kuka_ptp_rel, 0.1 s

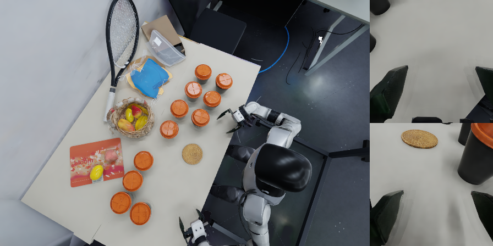R joints 19 -39 -12 -9 22 -15 59, 187 -175 35, 56 74 -37, 82 -55 14, 82. L joints 27 46 38 -3 -21 -7 -64, 181 287 43, 66 -49 -57, -69 -69 -22, 82. Camera 277 126 955, 11 -24 -96, -91 -41 0

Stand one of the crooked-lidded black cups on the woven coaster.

R: PTP_REL {A1 1.31, A2 2.09, A3 0.30, A4 -2.71, A5 -0.48, A6 2.17, A7 -3.72}
